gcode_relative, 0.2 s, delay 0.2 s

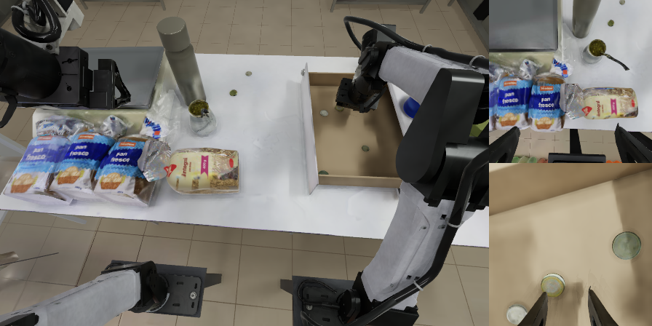R 516 -256 45, 36 -9 -93, -24 -97 0, 37. L 277 257 313, 47 0 -88, 2 -100 1, 92. Camera 52 -1 566, 44 6 -90, 8 -100 -3

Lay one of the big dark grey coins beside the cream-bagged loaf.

T1 G91 G1 X5.7 Y-10.0 Z2.5 A-0.7 B-1.6 C-7.4 S40.5
